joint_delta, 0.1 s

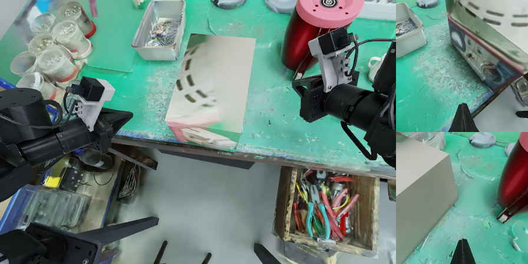R joints 7 101 64 -3 -25 -17, 465 -181 144, 64 51 -57, 60 -80 -5, 0. L joints -13 70 32 4 17 10, 333 184 135, 69 -46 -56, -55 -83 1, 0. Camera 193 -56 517, 32 17 -93, 21 -97 -10

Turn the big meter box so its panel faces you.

R515598542639419487500 L475587467724556487500
